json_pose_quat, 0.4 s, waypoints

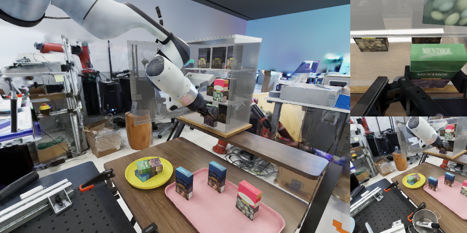R 764 79 203, 79 1 -61, 1 -100 -1, 58. Camera 230 -364 427, 58 75 -32, 79 -61 0
{"arm": {"position": [0.764, 0.079, 0.203], "rotation": [0.006, -0.897, -0.003, -0.441], "gripper": 0.058}}

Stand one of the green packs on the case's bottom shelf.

{"arm": {"position": [0.795, 0.076, 0.199], "rotation": [-0.003, -0.899, -0.001, -0.437]}}
